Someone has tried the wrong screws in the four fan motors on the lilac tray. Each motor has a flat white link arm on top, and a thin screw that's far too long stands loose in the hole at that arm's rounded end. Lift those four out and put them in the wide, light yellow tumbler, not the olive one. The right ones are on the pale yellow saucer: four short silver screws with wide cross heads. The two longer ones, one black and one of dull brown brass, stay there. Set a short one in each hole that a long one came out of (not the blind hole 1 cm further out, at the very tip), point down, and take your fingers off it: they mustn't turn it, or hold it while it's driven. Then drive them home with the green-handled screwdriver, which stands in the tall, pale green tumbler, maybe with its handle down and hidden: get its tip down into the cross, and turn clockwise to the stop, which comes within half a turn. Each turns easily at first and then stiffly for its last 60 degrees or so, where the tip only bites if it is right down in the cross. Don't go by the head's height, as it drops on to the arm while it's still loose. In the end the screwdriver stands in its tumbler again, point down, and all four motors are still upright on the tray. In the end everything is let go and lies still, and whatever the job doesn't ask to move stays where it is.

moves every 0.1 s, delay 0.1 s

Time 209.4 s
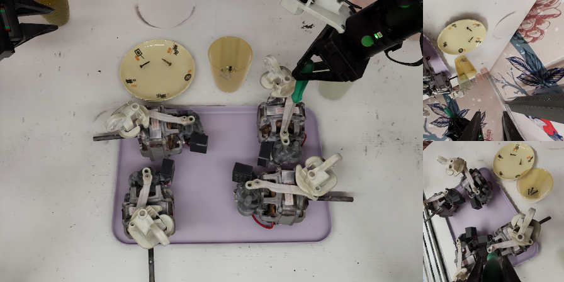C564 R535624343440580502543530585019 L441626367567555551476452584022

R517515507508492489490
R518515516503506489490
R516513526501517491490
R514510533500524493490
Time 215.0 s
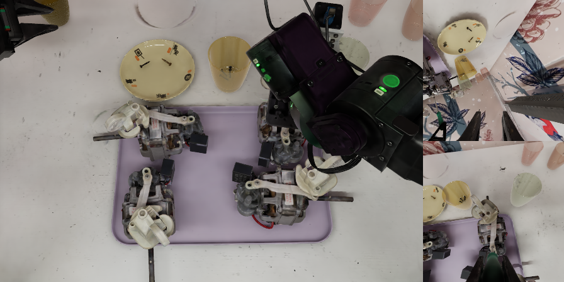C564 R535623332506578563599503487019 L441626367567555551476452584022

R500502498
R499506496497503499490
R499511494495507498490
R500515491492512498490
R502520489491516498490
R500500500500500500490
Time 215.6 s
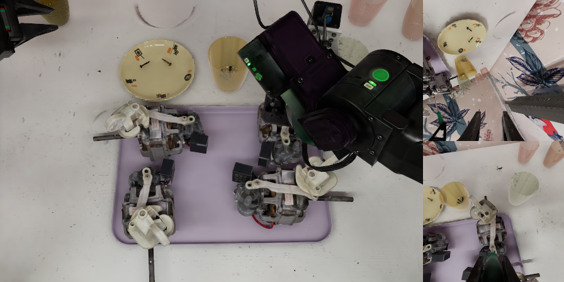C564 R535623333510578562598502481019 L441626367567555551476452584022

R500500500500500500490
hold
hold
hold
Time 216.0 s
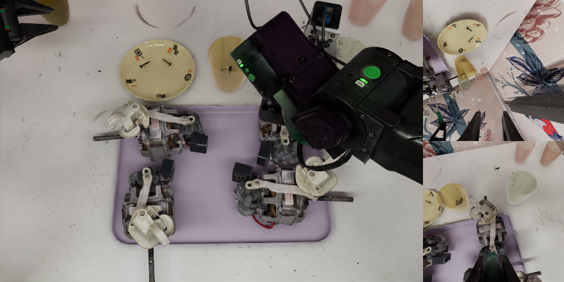C564 R535623333511578562598503479019 L441626367567555551476452584022

R499501499499495500490
R499501500499491500490
R497501500500486500490
R496500501500483500490
R494499501501483500490
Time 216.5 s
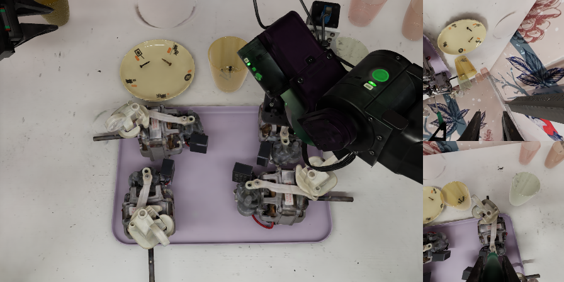C564 R535623333507578562599502486019 L441626367567555551476452584022

R493498502501483500490
R495497501501487501490
R498496501501490501490
R499494500501496501490
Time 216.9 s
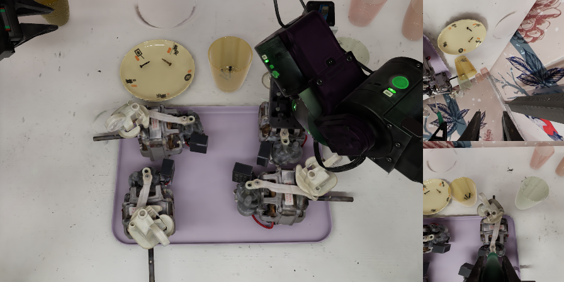C564 R534623333500578562600501498019 L441626367567555551476452584022

R500492499501500501490
R501488498
R501485498500501500490
R501481497499499500490
